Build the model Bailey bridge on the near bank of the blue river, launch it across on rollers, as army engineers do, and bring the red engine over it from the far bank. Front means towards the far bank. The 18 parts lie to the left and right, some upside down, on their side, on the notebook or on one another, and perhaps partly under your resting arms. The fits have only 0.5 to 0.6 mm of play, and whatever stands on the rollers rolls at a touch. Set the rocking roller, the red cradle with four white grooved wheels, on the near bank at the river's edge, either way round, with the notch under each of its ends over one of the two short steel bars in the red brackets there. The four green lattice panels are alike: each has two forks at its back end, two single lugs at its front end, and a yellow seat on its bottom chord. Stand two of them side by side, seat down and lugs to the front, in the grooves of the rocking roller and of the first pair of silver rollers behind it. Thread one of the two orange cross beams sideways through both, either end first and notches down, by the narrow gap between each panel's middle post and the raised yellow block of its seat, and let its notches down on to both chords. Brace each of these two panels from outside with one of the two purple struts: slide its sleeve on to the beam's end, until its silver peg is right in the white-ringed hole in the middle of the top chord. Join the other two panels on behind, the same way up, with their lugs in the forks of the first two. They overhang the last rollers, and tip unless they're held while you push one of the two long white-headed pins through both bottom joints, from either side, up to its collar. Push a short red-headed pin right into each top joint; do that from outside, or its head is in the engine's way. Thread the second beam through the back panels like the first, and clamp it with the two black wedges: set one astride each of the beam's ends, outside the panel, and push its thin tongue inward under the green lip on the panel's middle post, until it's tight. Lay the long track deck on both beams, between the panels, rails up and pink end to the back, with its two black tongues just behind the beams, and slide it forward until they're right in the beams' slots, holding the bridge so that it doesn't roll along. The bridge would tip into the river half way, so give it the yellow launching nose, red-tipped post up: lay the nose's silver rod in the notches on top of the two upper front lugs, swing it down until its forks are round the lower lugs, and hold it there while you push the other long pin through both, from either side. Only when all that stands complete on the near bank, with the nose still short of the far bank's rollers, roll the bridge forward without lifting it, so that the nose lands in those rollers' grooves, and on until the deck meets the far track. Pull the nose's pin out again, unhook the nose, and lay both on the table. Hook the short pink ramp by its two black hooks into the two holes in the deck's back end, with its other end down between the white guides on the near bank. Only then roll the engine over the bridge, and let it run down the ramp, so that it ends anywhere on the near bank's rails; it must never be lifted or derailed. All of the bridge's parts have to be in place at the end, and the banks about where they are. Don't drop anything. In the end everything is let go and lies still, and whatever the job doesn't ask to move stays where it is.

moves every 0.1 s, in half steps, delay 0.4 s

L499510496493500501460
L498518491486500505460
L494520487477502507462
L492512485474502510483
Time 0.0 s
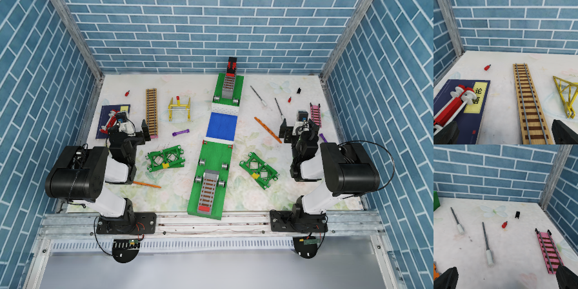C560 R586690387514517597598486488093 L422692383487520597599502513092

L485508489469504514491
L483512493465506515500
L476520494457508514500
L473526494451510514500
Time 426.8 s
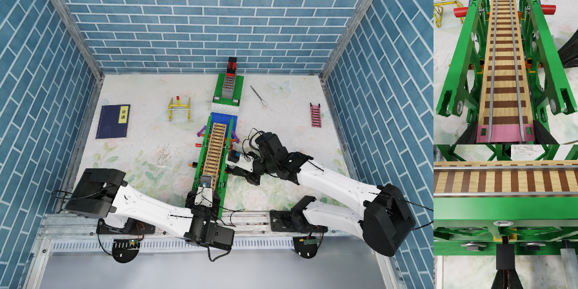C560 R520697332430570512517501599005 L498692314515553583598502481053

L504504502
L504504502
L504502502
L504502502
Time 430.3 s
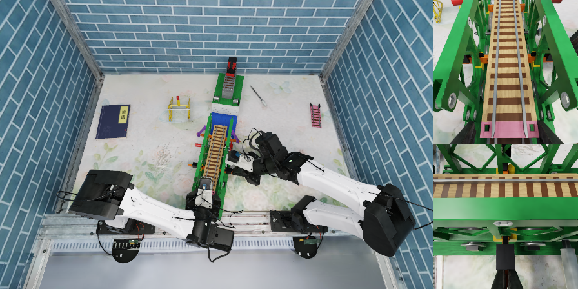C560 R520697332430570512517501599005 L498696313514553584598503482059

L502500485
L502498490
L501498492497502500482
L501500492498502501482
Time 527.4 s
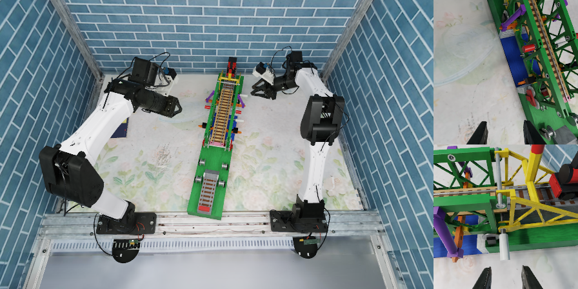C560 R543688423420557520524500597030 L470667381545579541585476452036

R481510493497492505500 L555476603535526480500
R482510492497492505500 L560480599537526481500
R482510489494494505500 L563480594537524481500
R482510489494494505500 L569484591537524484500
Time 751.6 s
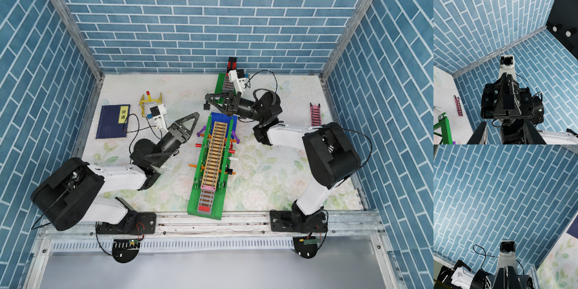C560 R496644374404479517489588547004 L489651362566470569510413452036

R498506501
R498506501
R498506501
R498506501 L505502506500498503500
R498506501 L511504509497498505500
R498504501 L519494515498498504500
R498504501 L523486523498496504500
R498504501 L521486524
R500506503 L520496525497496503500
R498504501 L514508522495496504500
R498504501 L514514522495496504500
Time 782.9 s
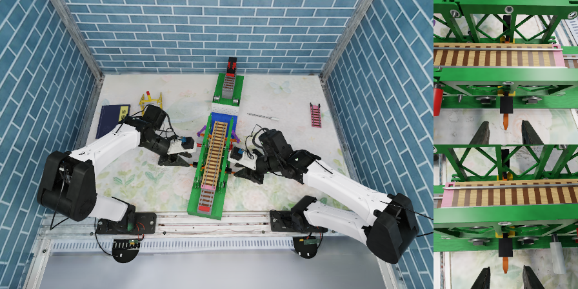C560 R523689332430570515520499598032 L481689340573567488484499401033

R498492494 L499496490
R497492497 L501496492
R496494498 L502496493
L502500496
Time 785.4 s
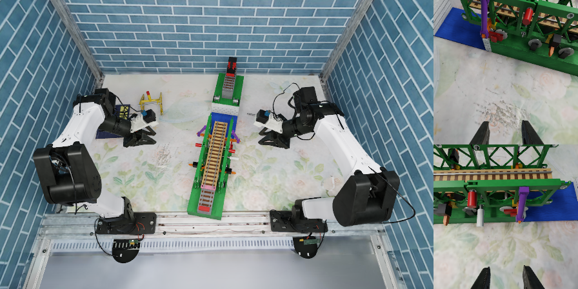C560 R544676356435575513519499598032 L450681358571570509514499401033

R546534556495496504500 L432512580489468509500
R542534551495496504500 L435514584489468509500
R539534551495496504500 L438514584491466511500
R539534551495496507500 L440516587491466511500
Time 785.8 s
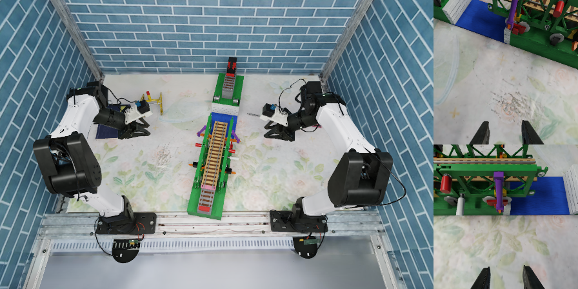C560 R550678365435575513518498598032 L443680366568572515523498403033

R539536551495498507500 L440516590489464509500
R539538548494498508500 L441518591489462509500
R536540548494498508500 L446520593489462509500
R538542549492498509500 L448522596491460508500
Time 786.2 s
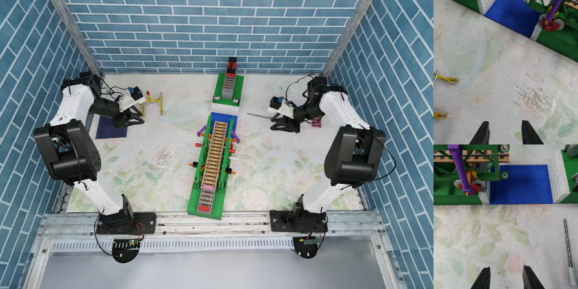C560 R558683376435574514519498598032 L436680379565573522535497407033

R535544546492500509500 L452522597491460508500
R534548545492500509500 L459526599491460508500
R533548543494502511500 L463528601494458508500
R530548543494502511500 L469528599494460508500
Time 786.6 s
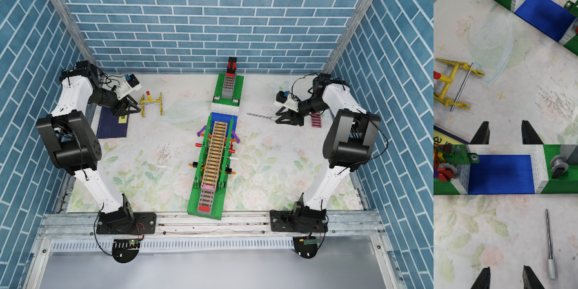C560 R565689388433573515519498598032 L430680392560575529549495413033

R527548537495502512500 L483528590495462507500
R521544530495502512500 L488526580495466507500
R514538522494502511500 L491528569497470505500
R510532518495502510500 L489524560498472507500
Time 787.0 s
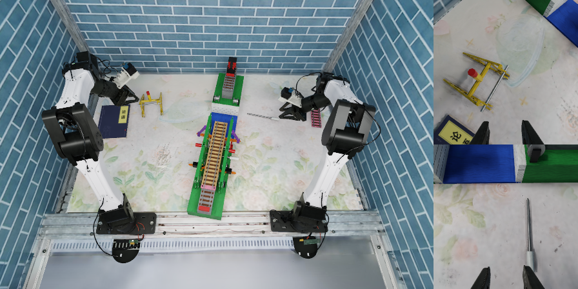C560 R572696399432571516520497598032 L426682405554576536562493422033

R505528512495502510500 L491526550498476507500
R504528507495502510500 L493524543498478507500
R503528503494502508500 L495522539500482506500
R503528503494502508500 L493522538501484507500
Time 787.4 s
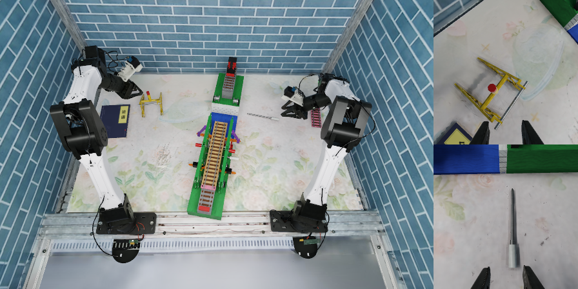C560 R576702406430569518521497598032 L427684415549577541571492430033

R504526502494502508500 L491522535501484507500
R502526499494502508500 L492522531501486507500
R500528494491502508500 L495524528498488507500
R498524491491502508500 L491524524498490507500
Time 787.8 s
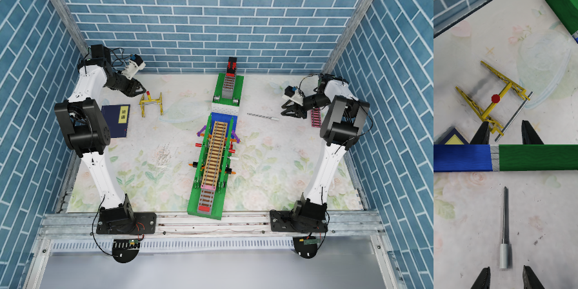C560 R577704408429568519522496597032 L430685418546578543575491435033

R498522491491502508500 L487524522498490507500
R498518491492502507500 L483520520501490507500
R499516490492502507500 L482518521501490507500
R498516489491502505500 L483518520501492507500
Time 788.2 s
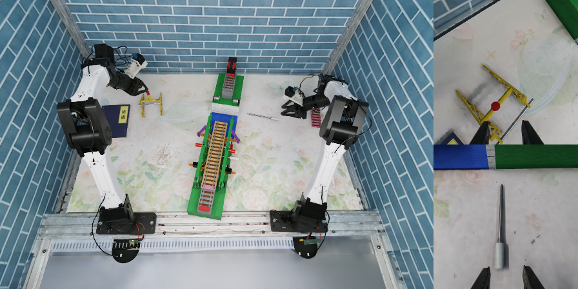C560 R578706410428567519523496597032 L431685420545578544577491437033

R498516489491502505500 L482518519501492507500
R497516487491502505500 L485516516500494506500
R498512489493502504500 L489510512501496504500
R498510489493500504500 L494502508
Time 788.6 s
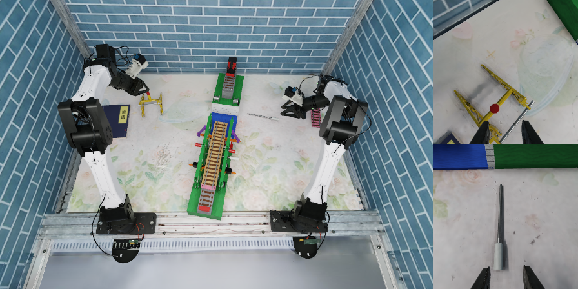C560 R578707410428566520523496597032 L431686420545578544578491438033

R498506491 L497496505
R498504491 L498496501
R498500494 L500496500
R499496498
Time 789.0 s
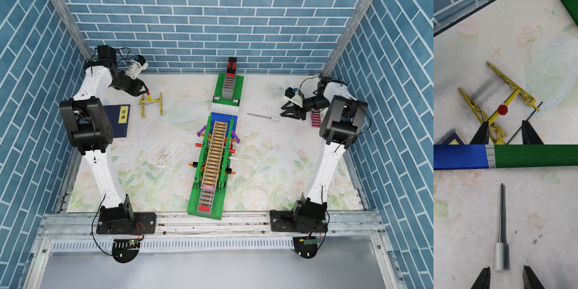C560 R578708410427566519523498597032 L430689422541579544580492440033

R499496498
hold
hold
hold
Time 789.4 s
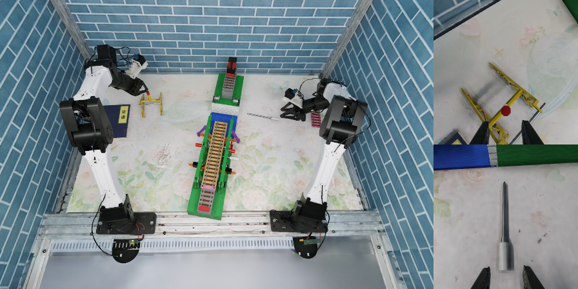C560 R578709409426565517523501597032 L430688423541579545580493440033

hold
hold
hold
hold
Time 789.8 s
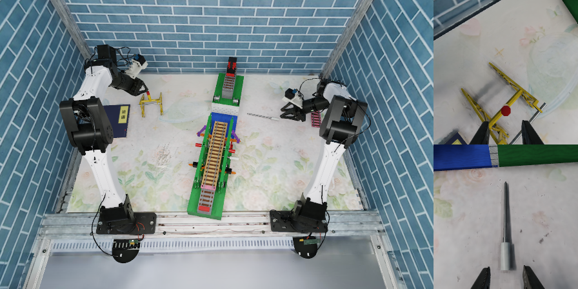C560 R577709408426565517523501597032 L430688423541579545580493440033

hold
R495504507504500499500 L503502503502500499500
R491510511 L505508509504500499500
R485522510 L506520510
R481532506504502499500 L509532511506500500500
R483532502 L510536505
R480528504 L511538504
R484518512 L512532505
R485518510 L511534504
R485518508502502499500 L511538501
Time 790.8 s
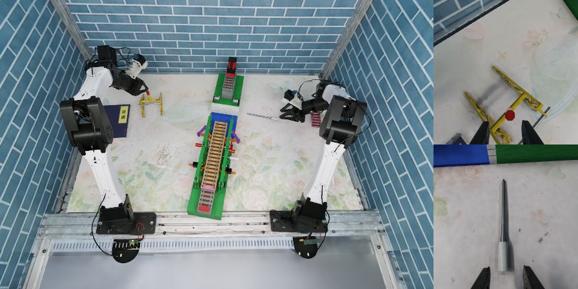C560 R577712408426565518524500597032 L429690424540578548580495440033

R487518506 L510538502496500498500
R486518505 L508536501
R487518503 L509538498494500500500
R487520503 L509534498
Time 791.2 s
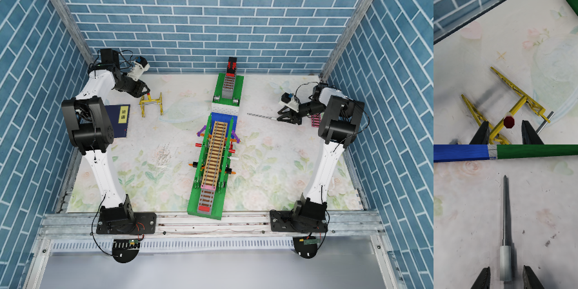C560 R575715409427565519524499597032 L431692425541577549580496440033

R489518502497500500500 L510532496
R489518499 L509532495494500500500
R489518499 L508532493493500498500
R490518498 L508530493493500498500
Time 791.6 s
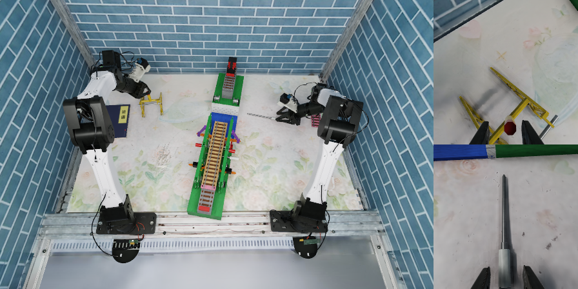C560 R575716409427565519525499597032 L431694425541577549580496440033

R490518498 L506526495494500500500
R490518498 L505524493
R492518499 L506522495
R490518498 L505522493
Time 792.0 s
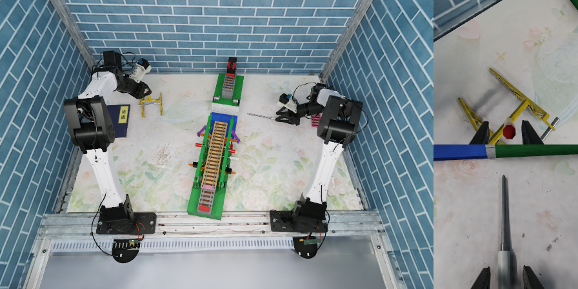C560 R574716409427565519525499597032 L431695426541577548579496439033

R493516498 L505516496
R496510498 L502508499
hold
hold
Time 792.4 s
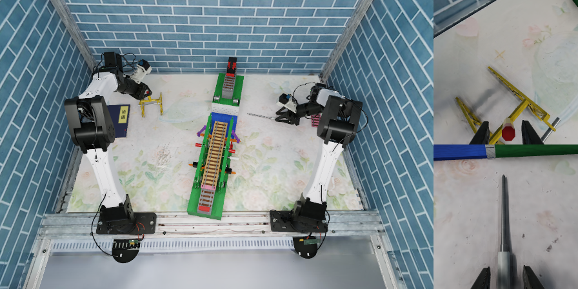C560 R574717409427565519525499597032 L432697425541578547579495439033

hold
hold
hold
R500500500500500500467 L499500498500498500468
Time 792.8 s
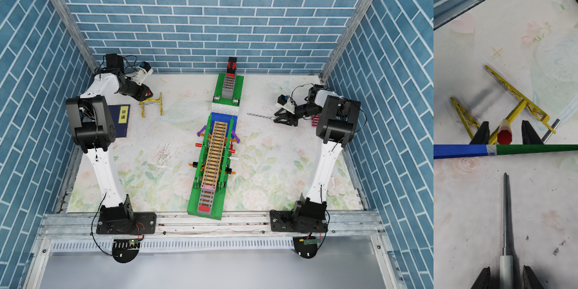C560 R573719409427565519525500597032 L432699425542578546579494439033

R502500499500500500467 L499500498500498500468
R500500500500500500488 L499498498500498500487
R500498500500500500489 L499498498500500500489
R502498499500500500489 L499498498500500500489
R502500499500500500489 L500498497500500500489
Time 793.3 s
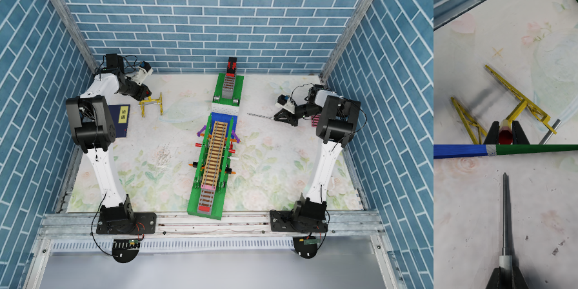C560 R573719409427565519525500597012 L432699425541578547579494440013

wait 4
R505490496497500500490 L496492493497500500490
R508480491 L494484487494500500490
R512460489 L492462485
R513440491 L491440481
R514420488 L502414485503506503490
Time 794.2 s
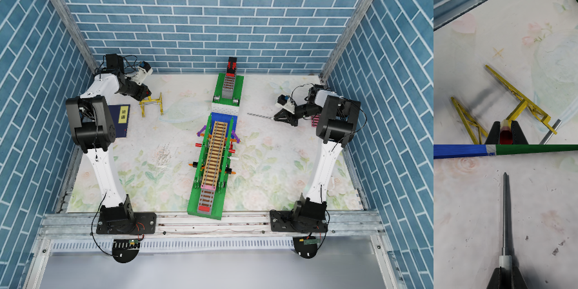C560 R573719409427565519525500597011 L432699425541578547580494440012

R516402488510500499490 L512394489510508505490
R509398474514498498490 L530378495519514507490
R501404459516496497490 L543368497528516508490
R493422450513496499490 L553380496528516508490
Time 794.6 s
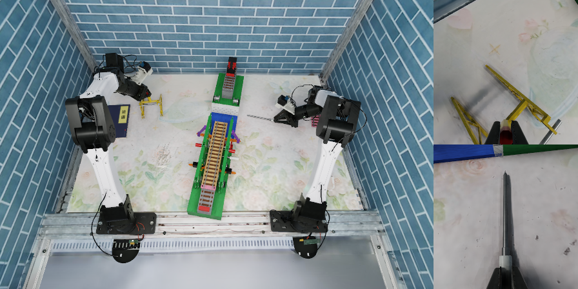C560 R572718406426565515524506597011 L433698423542580543580491440012

R488438441510496499490 L563392493527516506490
R487446437510496499490 L564402492525516505490
R486446432510496499490 L566406490525514505490
R484444437513496499490 L570410486525514502490
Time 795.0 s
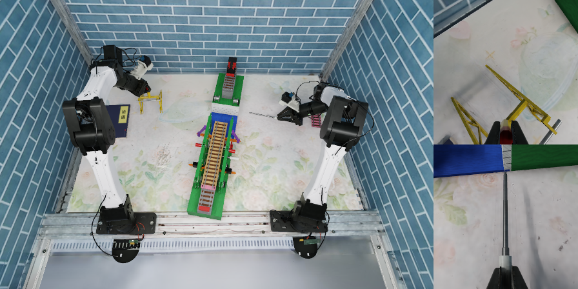C560 R573708402426565516524503597011 L436687421542579544577495436012

R480448438513498499490 L575414482525514502490
R477454438513498499490 L576418484527514500490
R475460447514496501490 L576422487526512499490
R476464457514496501490 L576422487526510496490
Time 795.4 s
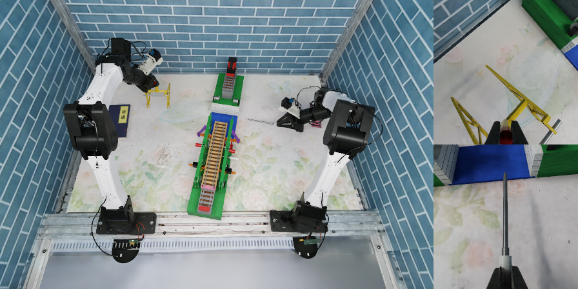C560 R570703389425565513522506597011 L447677419544577547571502430012

R477468464514498501490 L576422487526508496490
R472472471514498501490 L578424485526508493490
R470474481514498501490 L580424486526508493490
R471476491513498502490 L579424487525506492490
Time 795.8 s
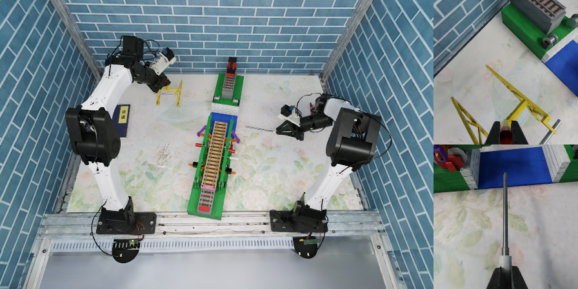C560 R567700378425565513522505597011 L460671415547574548565508424012

R473478500510500502490 L580428488525506492490
R474478504510500502490 L580428486523504490490
R474476507510500502490 L580430486523504490490
R478476508510500502490 L581434483522502489490
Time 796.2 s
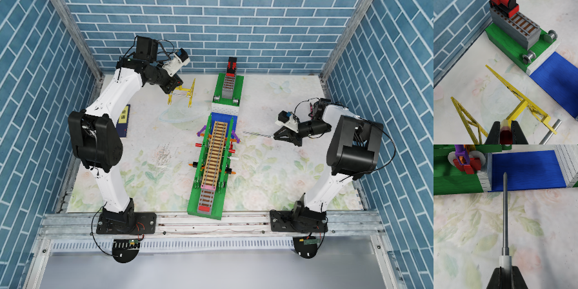C560 R563699371425565513520503598011 L473666411551570549560512421012

R479476510510502502490 L581436483522502489490
R479476510508502503490 L578438485519500489490
R481476509508502503490 L579442484518498490490
R484474509508500503490 L580448486518496490490
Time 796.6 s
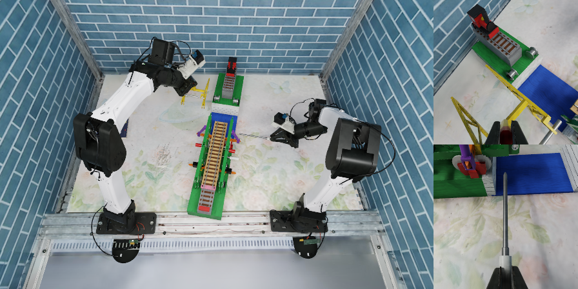C560 R559699370425565512519503598011 L487663407555567550556515418012

R487474509508500503490 L571450491516496488490
R489474509508500503490 L566464493515494490490
R491474508510500502490 L560480496513494491490
R494474508510500502490 L540484503512494492490
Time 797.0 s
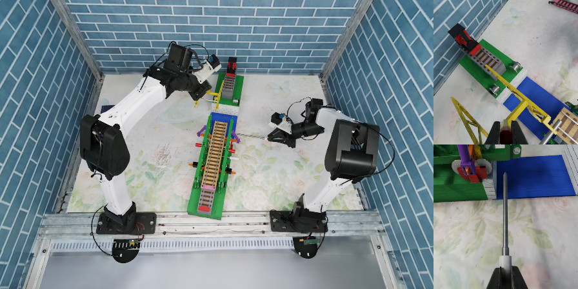C560 R557699370425565512520504598011 L500662401557565550553517417012

R494474508511500504490 L528496505509496492490
R494474508510500502490 L519502510509496492490
R494478508508500503490 L514506507509496492490
R495486504505500503490 L511502506509496492490
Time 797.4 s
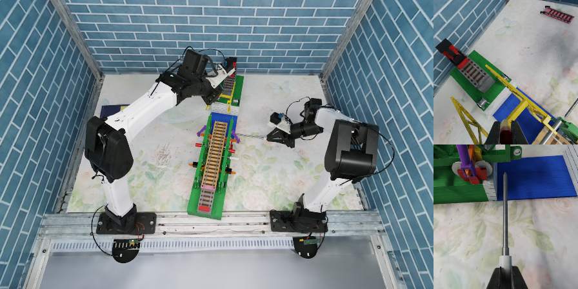C560 R556699370425565512520504598011 L511661397558563551553518417012

R498492504 L511492504511496491490
R500496503 L511478504515498490490
L511466506515498490490
L509458508516498488490
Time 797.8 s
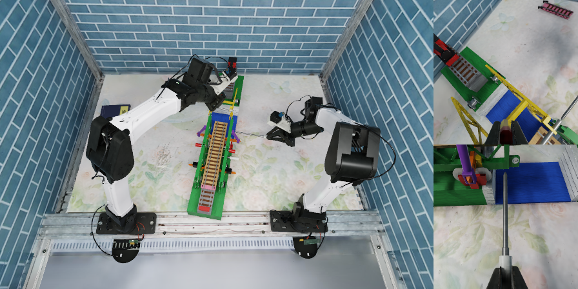C560 R556697371425565514520501598011 L513668395557564551553517417012

L509450508516498488490
L508454503515498487490
L510452505515498487490
L508454503514500488490
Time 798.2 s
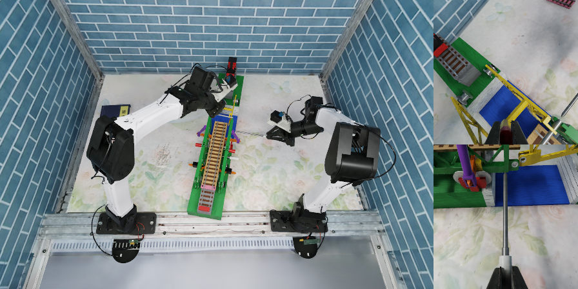C560 R555696371424564515520501598011 L513674393556566550553517417012

L507460502511500491490
L507460502511500491490
L507460502509500492490
L507460502509500492490
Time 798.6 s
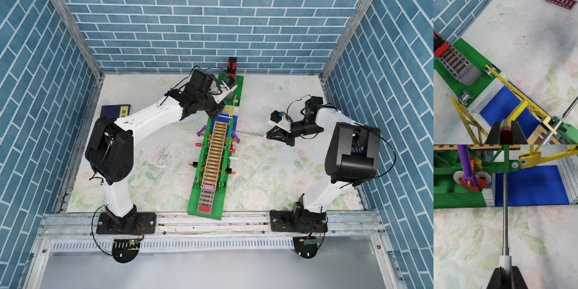C560 R555696371424564515520501598011 L513675393557565551554518418012

L507460502509500492490
L507460502509500492490
L507460502509500492490
L507462502509500492490
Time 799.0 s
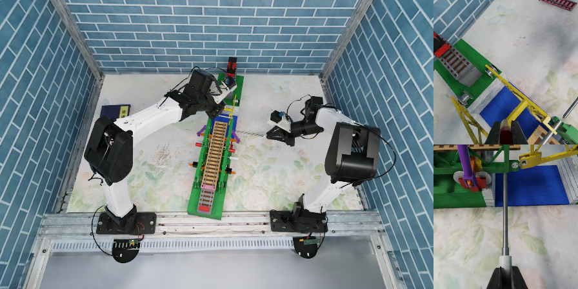C560 R555696371424564515520501598011 L512675393557564552554518418012

L507466505508500493490
L505476506506500495490
L502486506
L502490506
L501492504
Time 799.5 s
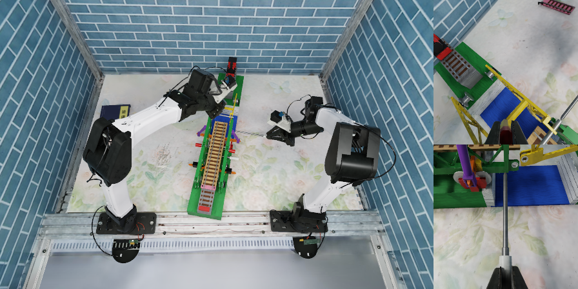C560 R555696371424564515520501598011 L513672393558562553555518418012

L501492504
L501494504
L501494504
L500496503
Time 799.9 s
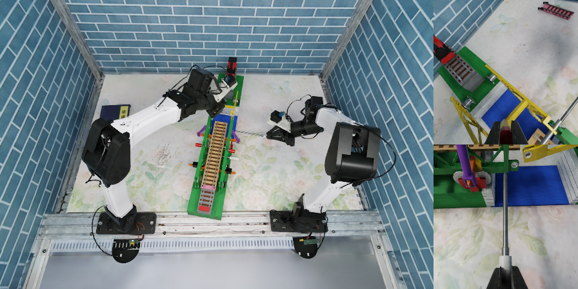C560 R555696371424564515520500598011 L513671393559560554555519419012

hold
hold
hold
hold
L502504499
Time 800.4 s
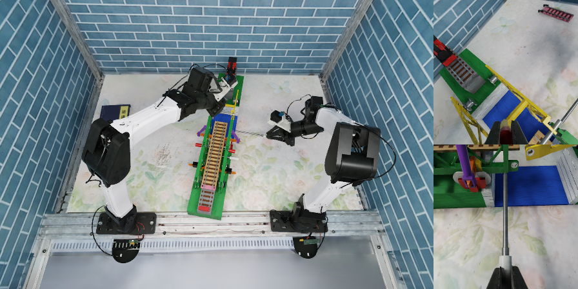C560 R555696371424564515520500598011 L514670393559560554555519419012

L500506497
L500510497
L499512496
L498516494
L498520494
L496524493
L495526491
L495526491
L495524491
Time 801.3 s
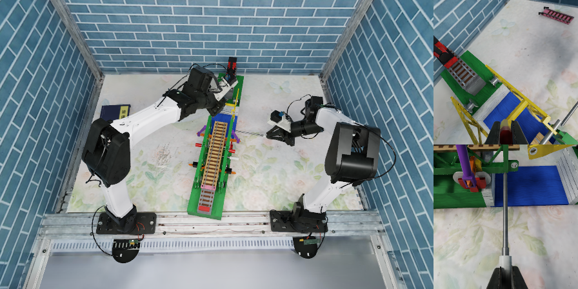C560 R555696371424564515520500598011 L514669394560558555555520419012

L496518493
L496516493
L496518493
L496518493
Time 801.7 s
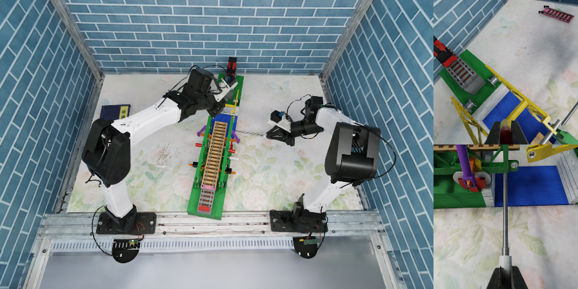C560 R555696371424564515520500598011 L514670393560559555555520419012

L496514493
L498508494
hold
hold
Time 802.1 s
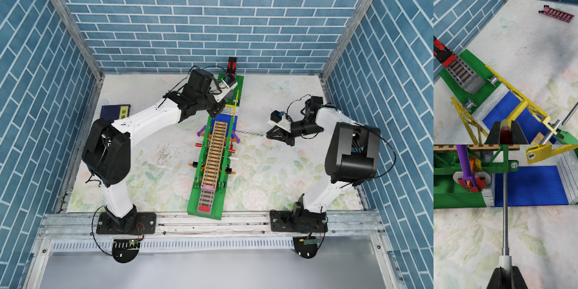C560 R555696371424564515520500598011 L514671393560559555555520419012

hold
hold
hold
hold
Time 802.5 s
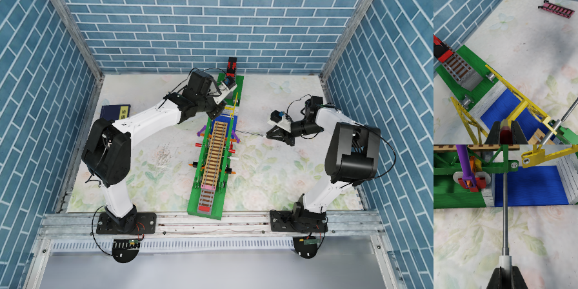C560 R555696371424564515520500598011 L513673393559560554555519419012

hold
hold
hold
L498502501
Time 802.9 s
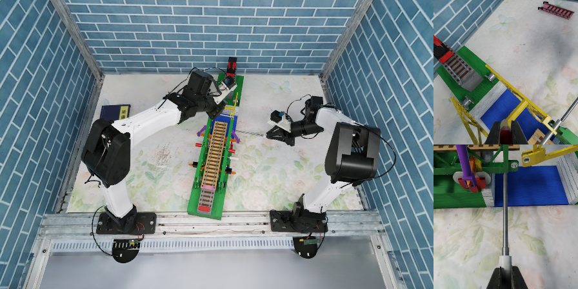C560 R555696371424564515520500598011 L513673392559560554555519419012

L498504501
L500506503
L500506503498500501490
L500506503
L501508502
L501510502
L500510503
L500512503497500503490
L501512502
L501512502
L500512503
L500512503
L501512502
L500512503
L500510503
L501510502
L503508503
L503504503
L501502502
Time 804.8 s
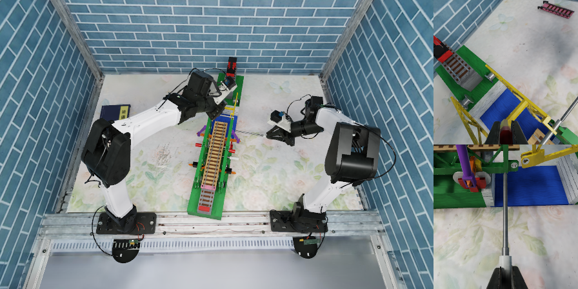C560 R555696371424564515520500598011 L513673392559560554555519419012

hold
hold
hold
hold
